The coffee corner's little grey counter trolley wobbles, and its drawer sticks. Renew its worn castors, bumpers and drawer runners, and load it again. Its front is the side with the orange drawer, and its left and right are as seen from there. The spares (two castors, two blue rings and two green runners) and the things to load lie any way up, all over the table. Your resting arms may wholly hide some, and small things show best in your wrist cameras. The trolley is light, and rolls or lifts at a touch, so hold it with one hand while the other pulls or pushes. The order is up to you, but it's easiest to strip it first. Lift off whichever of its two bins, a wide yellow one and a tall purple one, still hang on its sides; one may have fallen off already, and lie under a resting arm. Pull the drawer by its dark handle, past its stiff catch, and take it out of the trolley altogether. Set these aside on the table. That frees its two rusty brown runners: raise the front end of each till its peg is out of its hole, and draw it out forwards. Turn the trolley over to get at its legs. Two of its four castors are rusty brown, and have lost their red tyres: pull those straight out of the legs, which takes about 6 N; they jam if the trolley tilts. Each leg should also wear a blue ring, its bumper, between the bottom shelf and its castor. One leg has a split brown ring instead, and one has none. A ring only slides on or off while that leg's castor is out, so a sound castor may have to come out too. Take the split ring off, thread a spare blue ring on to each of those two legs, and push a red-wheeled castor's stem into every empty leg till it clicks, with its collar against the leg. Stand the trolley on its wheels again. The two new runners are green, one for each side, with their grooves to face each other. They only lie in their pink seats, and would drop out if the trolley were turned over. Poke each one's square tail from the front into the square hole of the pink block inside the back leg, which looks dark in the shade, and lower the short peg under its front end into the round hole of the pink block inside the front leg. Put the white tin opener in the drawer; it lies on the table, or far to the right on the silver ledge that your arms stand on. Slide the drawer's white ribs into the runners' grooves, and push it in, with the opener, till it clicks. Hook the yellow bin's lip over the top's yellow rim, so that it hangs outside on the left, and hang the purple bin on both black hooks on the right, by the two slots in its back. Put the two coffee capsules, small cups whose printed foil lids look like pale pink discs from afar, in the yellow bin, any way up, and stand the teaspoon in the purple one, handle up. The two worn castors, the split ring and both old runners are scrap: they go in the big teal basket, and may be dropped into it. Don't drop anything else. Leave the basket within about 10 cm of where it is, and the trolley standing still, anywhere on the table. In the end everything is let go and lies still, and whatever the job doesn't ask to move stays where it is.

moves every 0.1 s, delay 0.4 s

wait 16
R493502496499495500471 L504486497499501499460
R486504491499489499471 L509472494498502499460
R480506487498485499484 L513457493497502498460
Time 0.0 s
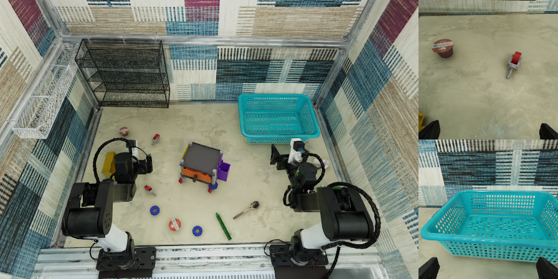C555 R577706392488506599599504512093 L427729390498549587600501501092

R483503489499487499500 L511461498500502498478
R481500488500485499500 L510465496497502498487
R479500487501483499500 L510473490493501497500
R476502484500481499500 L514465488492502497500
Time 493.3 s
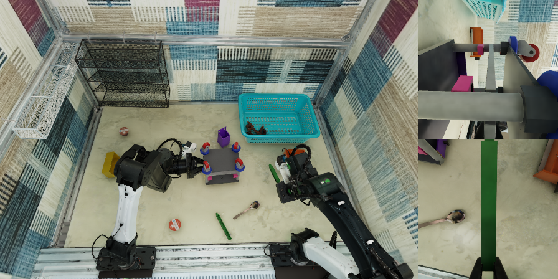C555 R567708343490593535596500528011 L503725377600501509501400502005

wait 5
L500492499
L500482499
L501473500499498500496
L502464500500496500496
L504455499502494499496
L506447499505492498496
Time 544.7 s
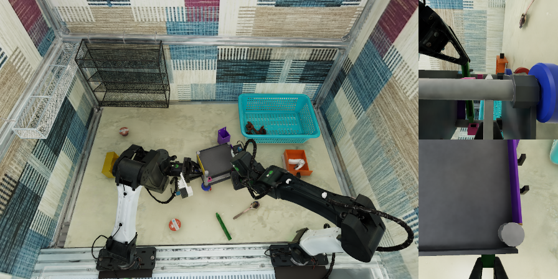C555 R529714362479581555594501534011 L501725369600501493499600497005

R499501500
R499502500
R499503501
R498503501
R499504501
R499504501
R500503501
R500503500
R500502500
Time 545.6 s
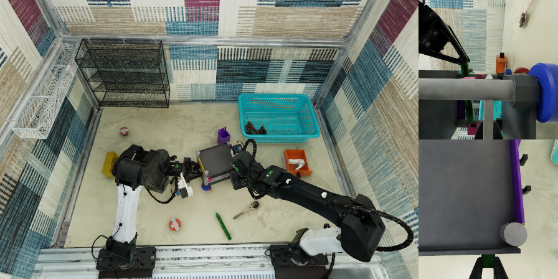C555 R528715363479581555594502534011 L501725369600501494499600497005

R500503500
R501502500
hold
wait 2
R500501501
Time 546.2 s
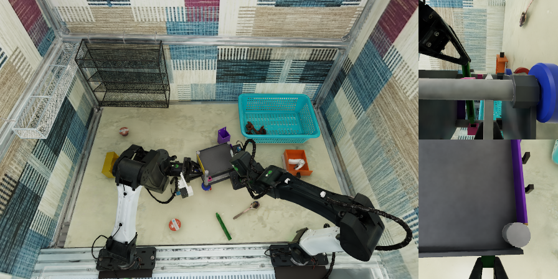C555 R528715363479581555594501534011 L501725370600501494499600497005

R500501502
R499501503
R499500504
R498499504
R498498505
R498497506
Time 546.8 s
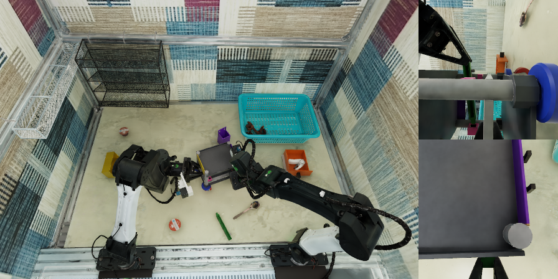C555 R528716363479581554594501534011 L501725370600501494499600497005

R498496508501499501490
R498496509
R498495509502498502490
R497494507502498502490
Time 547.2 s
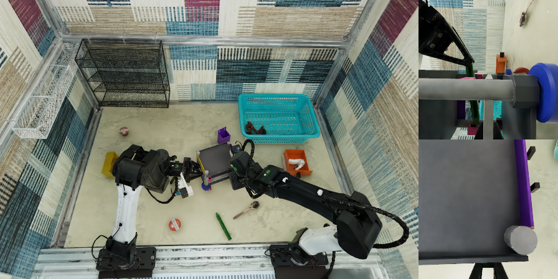C555 R528717363480582554594501534011 L501725370600501494499600497005

R497494506502498502490
R497494505502499502490
R496494505502499502490
R496494505502499502490
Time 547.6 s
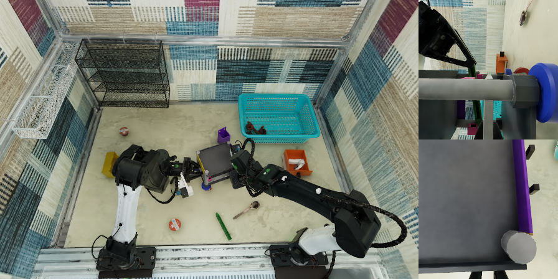C555 R528717365479582553594501535011 L501725370600501495499600497005

R497494505502500502490
R497494504
R497494504
R497495504
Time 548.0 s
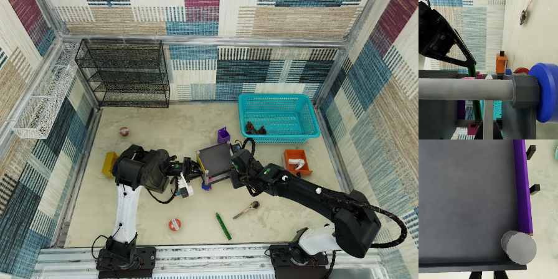C555 R528717365479582553593501536011 L501725370600501495499600497005

R497494504
R497495503
R498495503
R498496503 L501500498
R499496502 L501500498
R499497502 L501500498
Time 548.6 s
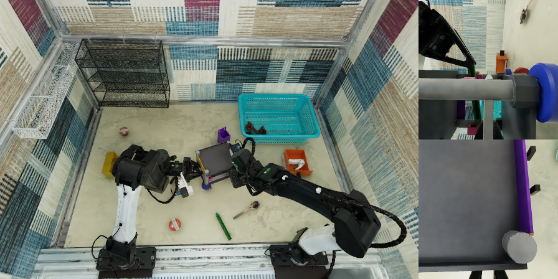C555 R528717365478582553593501536011 L501725370600501496499600497005

R499497502 L501500498
R499497502 L501500498
R499497502 L501500498
R499497502 L501500498
R499497502 L501500498
R499498502 L501500498
R499498501 L501500498
R499498501 L501500498
R500498501 L501500498
R500498501 L501500498
R500498501 L501500498
R500498501 L501500498
L501500498
L500500498
L500500498
L500500498
R499498500 L500500498
R499497500 L500500498
R499496499 L500500498
R499495499 L500500498
R500494499
R500493499
R500494499
R500495499 L500500498
R502499496
R502501496
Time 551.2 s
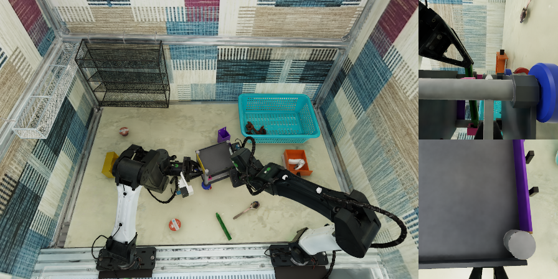C555 R528716366478581554593502536011 L501725371600501496499600497005

R502501496
R502501496
R502500496
R502501497
